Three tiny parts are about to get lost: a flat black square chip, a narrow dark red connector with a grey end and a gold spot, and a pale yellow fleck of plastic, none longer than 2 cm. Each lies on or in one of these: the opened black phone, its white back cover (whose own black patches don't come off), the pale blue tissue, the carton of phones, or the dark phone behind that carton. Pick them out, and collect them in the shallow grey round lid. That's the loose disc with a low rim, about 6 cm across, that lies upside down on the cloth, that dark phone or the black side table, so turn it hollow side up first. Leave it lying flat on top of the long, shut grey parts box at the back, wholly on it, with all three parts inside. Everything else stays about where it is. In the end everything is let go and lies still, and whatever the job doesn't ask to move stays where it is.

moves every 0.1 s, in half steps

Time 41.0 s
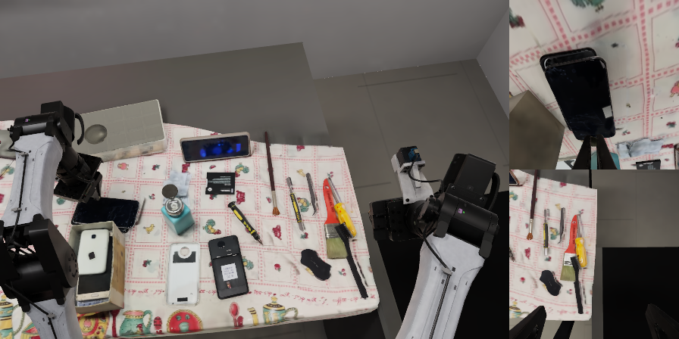C562 R565687328492588547599500517094 L410723351510599496529501596007

L494498523509514508500
L491496535512522512500
L489494551519530518500
L489498559521536520500
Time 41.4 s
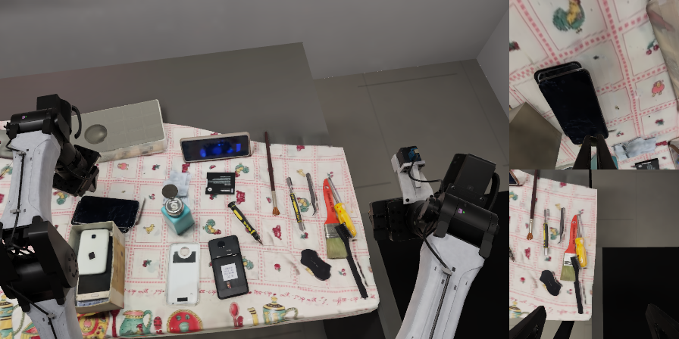C562 R565687328492588547599500517094 L408720355505600503537495593007

L489508561520540522500
L492508568520542524500
L491512572520544524500
L489514573520544524500
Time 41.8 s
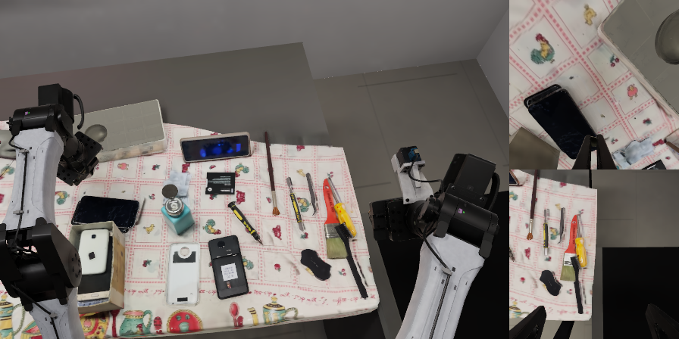C562 R565687328492588547599500517094 L406716363496599516555489583007

L487524573520544524500
L487532573518544526500
L488534575518544526500
L490536575518544526500
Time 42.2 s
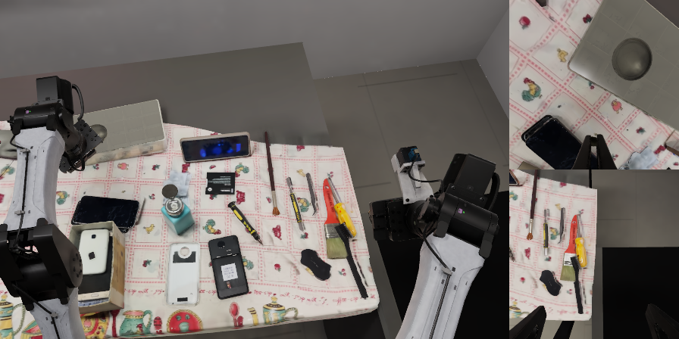C562 R565687328492588547599500517094 L403713372489595529572488569007

L492536578520544524500
L491534580520544524500
L491536580520544524500
L493536580520544526500
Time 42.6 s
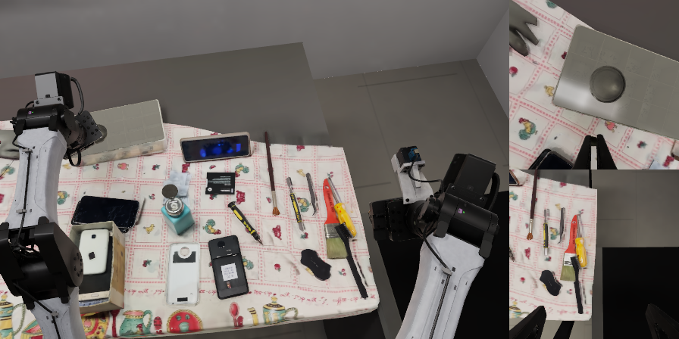C562 R565687328492588547599500517094 L401711382485589543585490551007

L497540562513534519500
L499542559513532517500
L500544555512530514500
L502544555512530514500
